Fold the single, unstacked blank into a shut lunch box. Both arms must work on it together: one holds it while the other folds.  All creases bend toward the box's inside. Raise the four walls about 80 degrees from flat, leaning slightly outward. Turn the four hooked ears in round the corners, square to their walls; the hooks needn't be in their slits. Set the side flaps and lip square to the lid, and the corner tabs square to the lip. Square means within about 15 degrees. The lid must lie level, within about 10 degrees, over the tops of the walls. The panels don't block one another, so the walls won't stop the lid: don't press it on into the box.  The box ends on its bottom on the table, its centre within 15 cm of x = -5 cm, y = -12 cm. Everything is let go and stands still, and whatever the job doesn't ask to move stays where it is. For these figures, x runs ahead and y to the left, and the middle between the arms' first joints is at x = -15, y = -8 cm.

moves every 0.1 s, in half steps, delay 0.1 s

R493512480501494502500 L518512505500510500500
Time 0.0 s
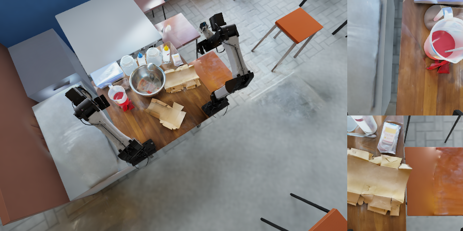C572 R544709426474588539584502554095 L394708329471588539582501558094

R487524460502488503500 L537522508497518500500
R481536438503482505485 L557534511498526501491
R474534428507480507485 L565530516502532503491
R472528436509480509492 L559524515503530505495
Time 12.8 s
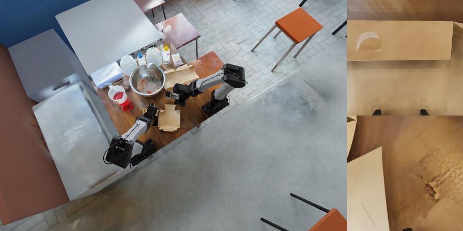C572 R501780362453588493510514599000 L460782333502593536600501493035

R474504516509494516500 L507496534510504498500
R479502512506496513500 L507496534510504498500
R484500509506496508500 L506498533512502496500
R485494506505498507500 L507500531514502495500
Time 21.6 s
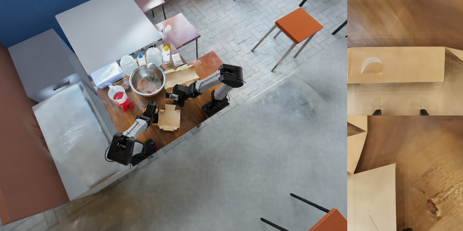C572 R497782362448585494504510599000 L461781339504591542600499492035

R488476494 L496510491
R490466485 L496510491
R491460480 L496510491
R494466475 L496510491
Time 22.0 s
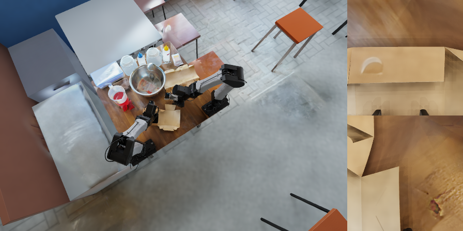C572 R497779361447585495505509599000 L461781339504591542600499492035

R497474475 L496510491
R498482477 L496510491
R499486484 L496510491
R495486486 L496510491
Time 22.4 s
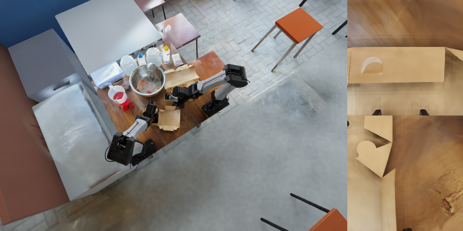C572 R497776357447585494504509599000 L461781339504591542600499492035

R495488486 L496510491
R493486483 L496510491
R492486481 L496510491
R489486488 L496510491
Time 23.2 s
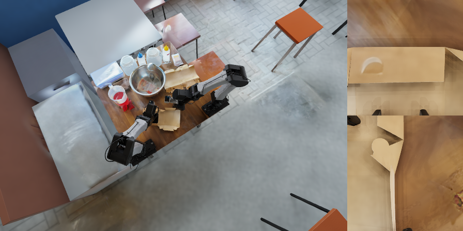C572 R497775354448585494504510599000 L461781339504591542600499492035

R489488498 L496510491
R492490499 L496510491
R496494498 L496510491
L496510491
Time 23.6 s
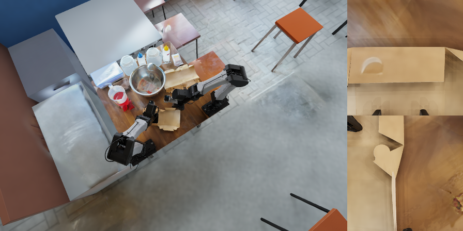C572 R496774354447585494505510599000 L461781339504591542600499492035

L496510491
L496510491
L496510491
R499496508 L496510491
R500490517 L496510491
R509472513500506500500 L496510491
R519456503498510501500 L496510491
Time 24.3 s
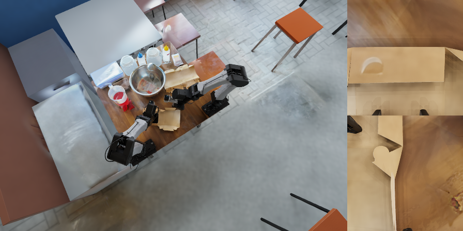C572 R496773354447585495506510599000 L461781339504591542600499492035

R540440484497518500500 L496510491
R557436473498526497500 L495510489
R571466458500530493500 L496510491
R576498459500536490500 L496510491
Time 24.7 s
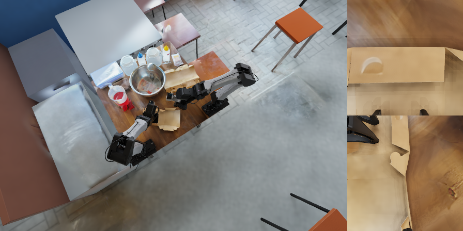C572 R500761349442581496510512599000 L461781339504591542600499492035

R566524476502534486500 L496510491
R540550501502538489500 L496510491
R517562517503536493500 L496510491
R507574520504532495500 L496510491
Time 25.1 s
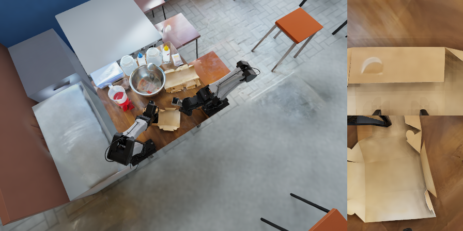C572 R508761342444583501521513597000 L461781339504591542600499492035

R504562512504524495500 L496510491
R495548511503520500500 L496510491
R491538509501518502500 L496510491
R495540511501518502500 L496510491
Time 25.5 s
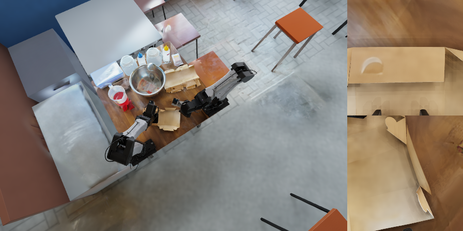C572 R508769343447584508534512593000 L461781339504591542600499492035

R498538511503516500500 L496510491
R501536512503514500500 L496510491
R501534512504512499500 L496508491
R502536513505510497500 L495510489
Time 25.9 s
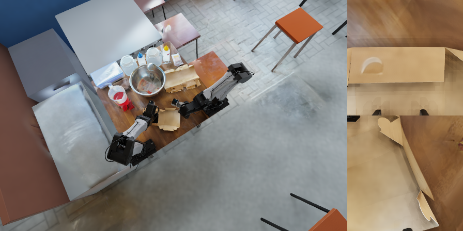C572 R507772343447584510539513591000 L461781339504591542600499492035

R502534513505508497500 L496510491
R505528514505506497500 L496510491
R508524514506504498500 L496510491
R509522516506504498500 L496510491
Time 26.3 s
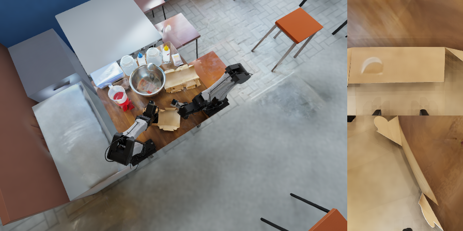C572 R505774343446584511541514590000 L461781339504591542600499492035

R510522515507504495500 L496510491
R510522515507502495500 L496510491
R510522515507502495500 L496510491
R509518513505502497500 L496510491
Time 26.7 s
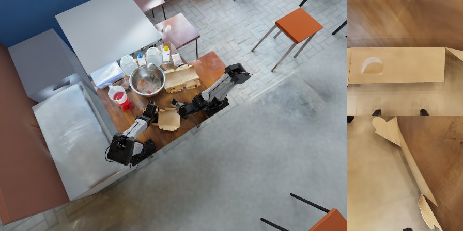C572 R506775343447584512542513590000 L461781339504591542600499492035

R507510510 L495510489
R501502504 L495510489
L496510491
L495510489
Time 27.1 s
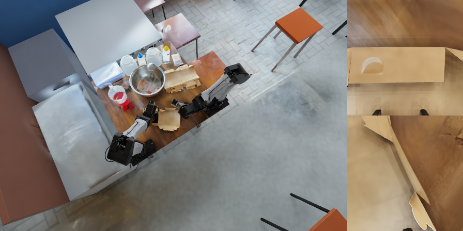C572 R507776344448584514542511590000 L461781339504591542600499492035

L496510491
R502502506 L496510491
R504502512 L496510491
R502502513 L496510491
R500496514 L496508491
R496490512 L495510489
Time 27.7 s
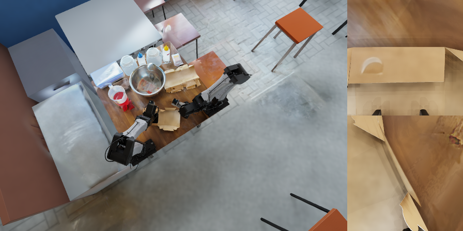C572 R507777346449584516544510589000 L461781339504591542600499492035

R495490511 L495510489
R497492502 L496510491
R498496497497494500500 L495510489
R500496493497494500500 L495510489
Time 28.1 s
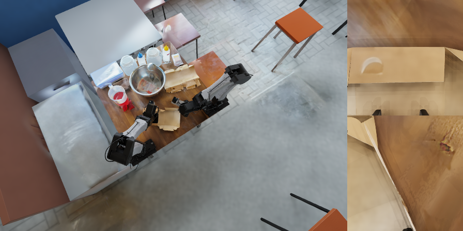C572 R507777349448584517544510589000 L461781339504591542600499492035

R500496493496496501500 L495510489
R500496493494496499500 L495510489
R500496493 L496510491
R498496494 L495510489
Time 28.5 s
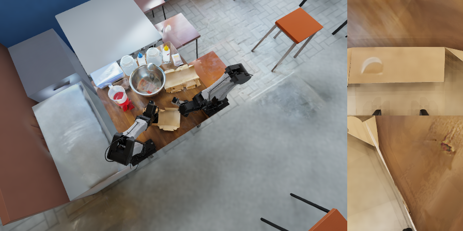C572 R507777348448584516543510590000 L461781339504591542600499492035

R499496496 L495510489
R500498497 L495510489
L496510491
L495510489
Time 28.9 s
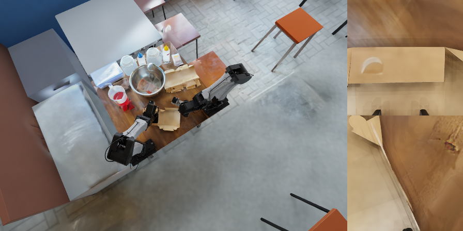C572 R507776348448584514542511590000 L461781339504591542600499492035

L495510489
L495510489
R499494491 L496510491
R497490482 L495510489
R503478466 L495510489
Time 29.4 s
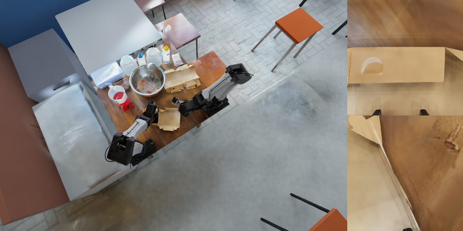C572 R507776347449585514542511590000 L461781339504591542600500492035

R507468454 L495510489
R514460444 L495510489
R520458442504508502500 L495510489
R519466457506510501500 L495510489
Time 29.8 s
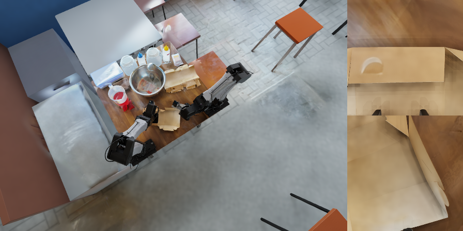C572 R509770337447584509537513592000 L461781339504591542600500492035

R521472456507512500500 L495510489
R522474455507514500500 L495510489
R521472446507512500500 L495510489
R512478440506512501500 L495510489
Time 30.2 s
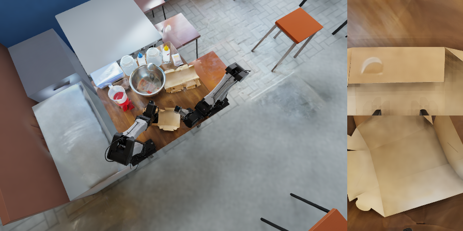C572 R512766327448585510537513592000 L461781339504591542600500492035

R505486438507514503500 L495510489
R505494441507512503500 L495510489
R489516446505512504500 L495510489
R473534455506510505500 L496510491
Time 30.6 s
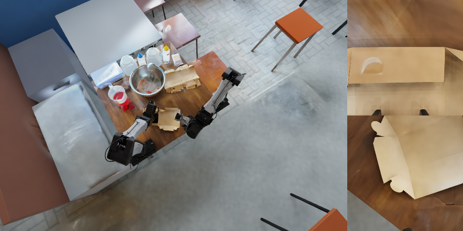C572 R513764315449585510539513591000 L461781339504591542600500492035

R468544464506510505500 L495510489
R462548470503506508500 L495510489
R458540478500504510500 L495510489
R458536485500504510500 L495510489
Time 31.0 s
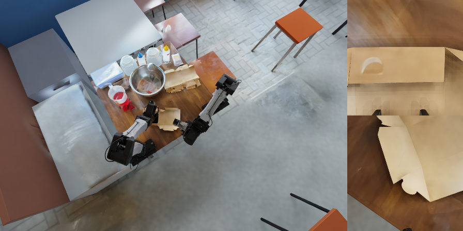C572 R509772309450586513541510591000 L461781339504591542600500492035

R465530492501504509500 L495510489
R470528499503502508500 L495510489
R474526501503500505500 L495510489
R477528506505500504500 L495510489
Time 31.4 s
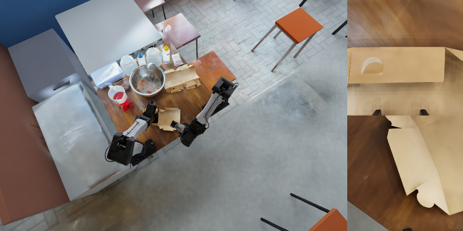C572 R505776308449585512542512590000 L461781339504591542600500492035

R484530509507500503500 L495510489
R489528508507500503500 L495510489
R491528509508500501500 L495510489
R491530511507500500500 L495510489
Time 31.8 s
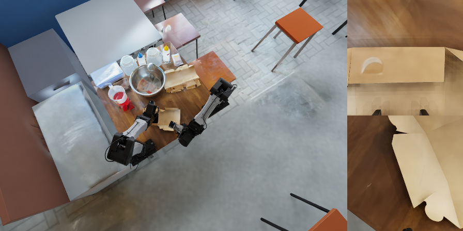C572 R502778307448584512542514590000 L461781339504591542600500492035

R492528513507502500500 L495510489
R495524513507502500500 L495510489
R500520510507500500500 L495510489
R502518510507500500500 L495510489
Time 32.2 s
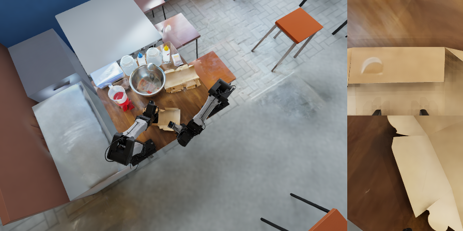C572 R501780308448584512542514590000 L461781339504591542600500492035

R502518510507500500500 L495510489
R504518512507500500500 L495510489
R502514510507500500500 L495510489
R500506507 L495510489
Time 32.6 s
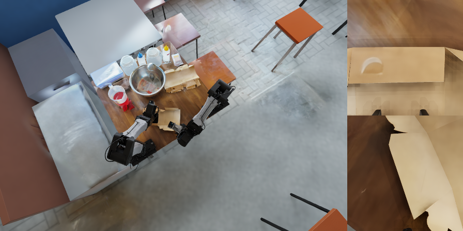C572 R502781308448585513542512590000 L461781339504591542600500492035

R498500504 L495510489
R497498502 L495510489
L495510489
L495510489
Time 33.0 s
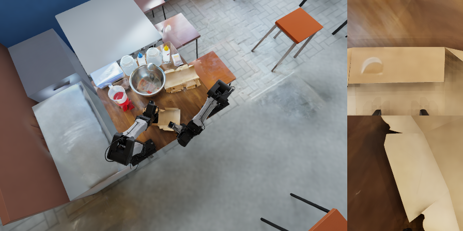C572 R501782309448584514542511590000 L461781339504591542600500492035

L495510489
L495510489
R503500508 L495510489
R504500517 L495510489
R504500517 L495510489
R502494513 L495510489
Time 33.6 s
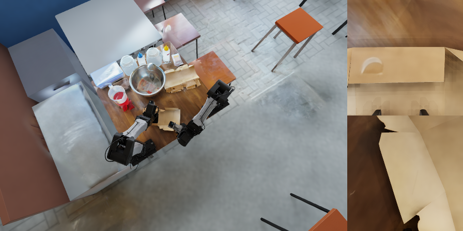C572 R502783310448584515542510590000 L461781339504591542600500492035

R500486510 L495510489
R502482513 L495510489
R502478513 L495510489
R504472512 L496510488
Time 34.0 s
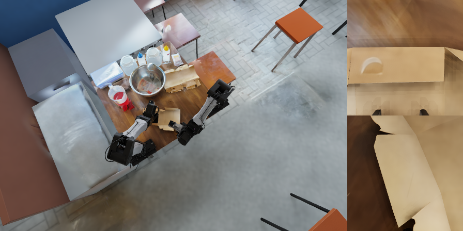C572 R502783311447584515541510590000 L461781339504591542600500492035

R507470520 L496510488
R509468528 L496510488494500502500
R509474530 L496510488494500502500
R508480526 L496510488494500502500
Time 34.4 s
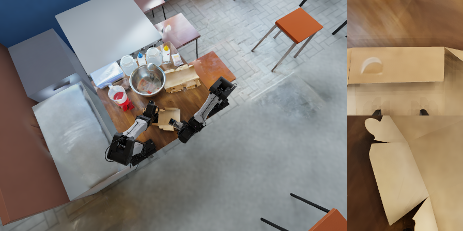C572 R502780314447583515542510590000 L461781339504591542600500492035

R507486520 L496510488494500502500
R508490514 L496510488
R506488508 L495510489494500502500
R504488502 L495510489494500502500
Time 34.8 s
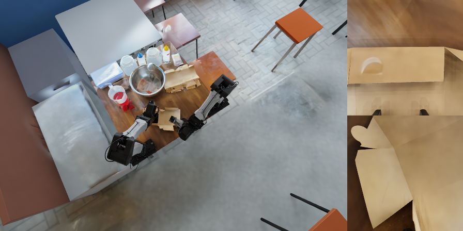C572 R503779318447583516542509590000 L461781339504590542600500492035

R503488500 L496510488494500502500
R504488499 L496510488494500502500
R504490499 L496510488
R503488498 L496510488
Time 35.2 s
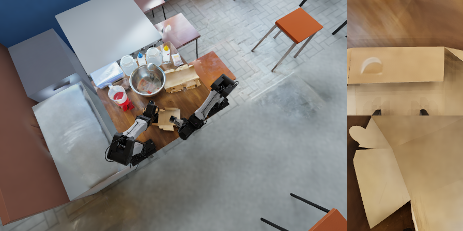C572 R503779318447583516542509590000 L461781339504590542600500492035

R503490498 L496510488
R503496498 L495510489494500502500
L496510488
R502504499 L496510488494500502500
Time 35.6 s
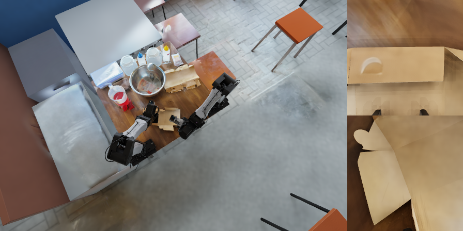C572 R503777318447583515542511590000 L461781339504590542600500492035

L496510488494498502500
L496510488494498502500
L496510488494498502500
L495510489494498502500
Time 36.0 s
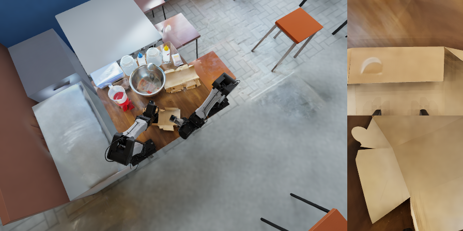C572 R504778318448584514542511590000 L461781339504590542600500492035

R499496491 L495508489
R497492482 L496510488
R494478470504494499500 L496510488
R489466459507488500500 L495510489
R474470445513478498500 L496510488
R464480442519472496500 L496508488
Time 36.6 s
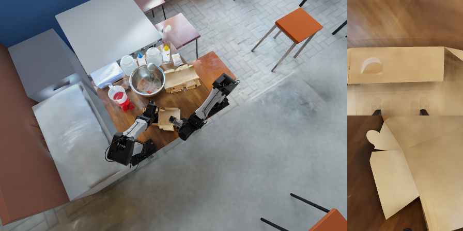C572 R502773314447584513538510592000 L461781339504591542600500492035

R470494460518478495500 L495510489
R473514475519478496500 L495510489
R475526488518478495500 L496510488
R470534489517478496500 L496510488
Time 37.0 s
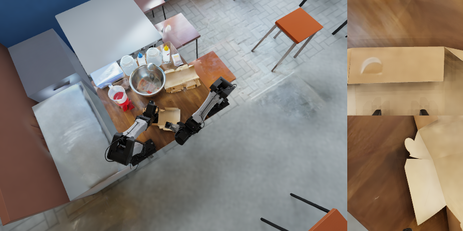C572 R498773309448584513529503596000 L461781339504591542600500492035

R469526487512482499500 L496508488
R468516486508482501500 L495508489
R470512482507484503500 L495510489
R471514483506484501500 L495510489
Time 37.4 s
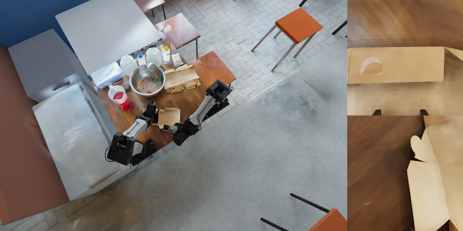C572 R496778310449585516520494598000 L461781339504591542600500492035

R474514484506486501500 L496510488
R478512486504488502500 L496510488
R478512486501490502500 L496510488
R478514486501490502500 L495510489
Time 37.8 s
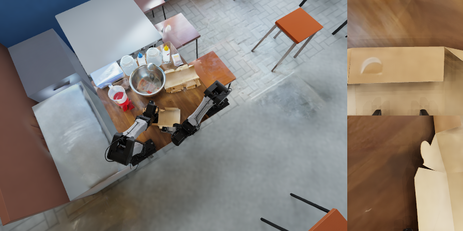C572 R494780309449584515513490599000 L461781339504591542600500492035

R480514489501492502500 L496508488
R485512489 L496510488
R489508488 L495510489
R490506490 L496510488
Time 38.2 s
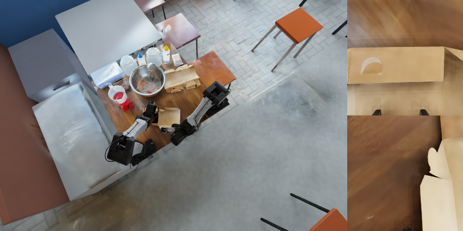C572 R492781309448584514510489599000 L461781339504591542600500492035

R491508491 L496510488
R493508493 L496510488
R494506492 L495510489
R494500492 L495510489
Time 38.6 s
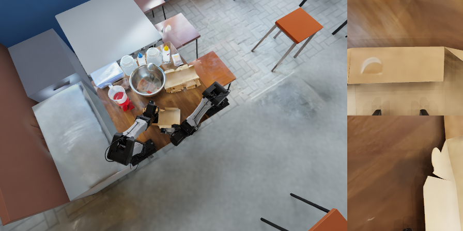C572 R492782309448584514509489599000 L461781339504591542600500492035

R494496495 L496508488
R495496493 L496510488
L495510489
L496510488
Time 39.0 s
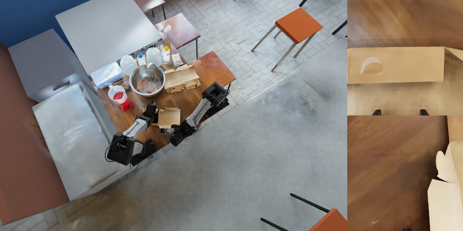C572 R491782308447584514509490599000 L461781339504591542600500492035

L496510488
L495510489
R502500510 L495510489
R502500520 L496510488
R502498520 L496508488
R507498520 L495510489
R508490514 L496510488
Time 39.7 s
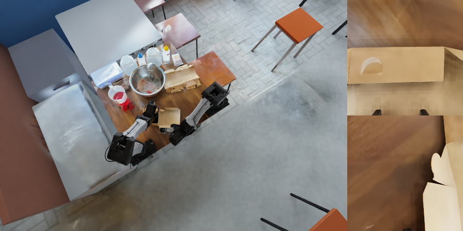C572 R490783310448584514510490599000 L461781339504590542600500492035

R506484513 L496510488
R506476515 L496510488
R505470518 L495510489
R508466529 L495510489
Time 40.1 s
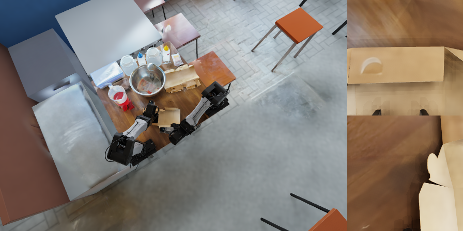C572 R490781310448584514510490599000 L461781339504590542600500492035

R509464538 L496510488
R512472538 L496510488
R514478537 L496510488494500502500
R514488534 L496510488494500502500
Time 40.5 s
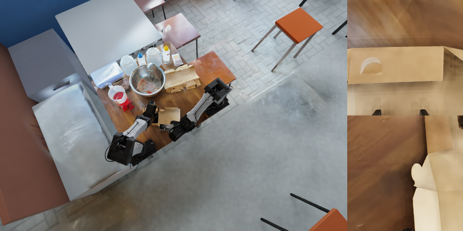C572 R490777314447584513511492599000 L461781339504590543600500492035

R515492531 L496510488494500502500
R515492529 L496510488494498502500
R513492522 L496510488493498500500
R512492514 L496510488493498500500
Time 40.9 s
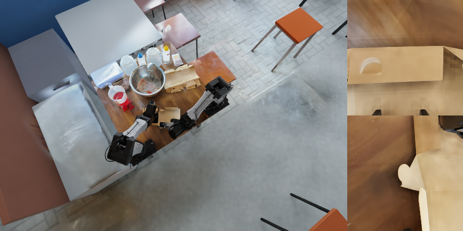C572 R490777317447584514510490599000 L461781339504590543600500492035

R511492512 L496510488494500502500
R510492510 L496510488494500502500
R510492510 L496510488494498502500
R509492509 L496510488494498502500
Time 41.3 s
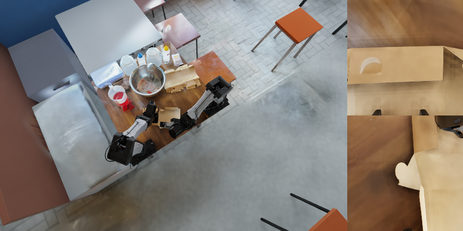C572 R491776317448584513510490599000 L461781339504590543600500492035

R506496505 L496510488493498500500
R504500502 L496508488494500502500
L495510486494500502500
L496510488494500502500
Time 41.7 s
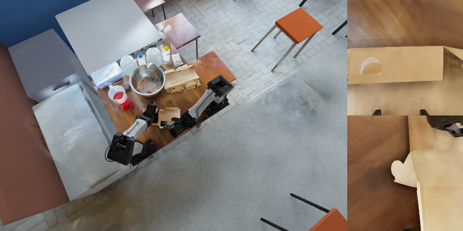C572 R491776318447584513510490599000 L461781339504590543600500492035

L496510488493498500500
R500502503 L495510486494498502500
R500502507 L496508488494500502500
R501500504 L496510488494500502500
R498498501 L496510488493498500500
